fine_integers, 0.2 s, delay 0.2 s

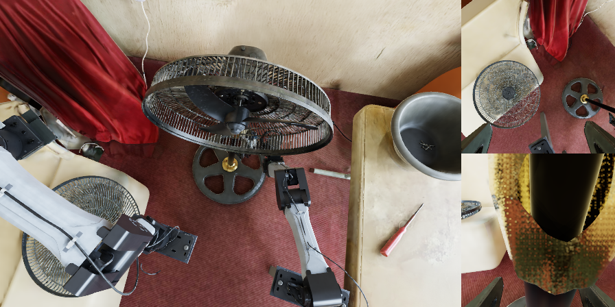R 451 149 -192, 1 100 -3, 100 -1 2, 79. L 98 490 311, 24 44 -87, 87 -49 0, 92. Camera 52 23 799, 32 11 -94, 32 -95 0
45120,14881,-19207,-12275,-12363,-12172,7879,9751,48998,31079,-24251,-14080,-6445,9220

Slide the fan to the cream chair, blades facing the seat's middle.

45019,14052,-20907,-12748,-12128,-12040,7956,9756,49008,31072,-24249,-14081,-6445,9220
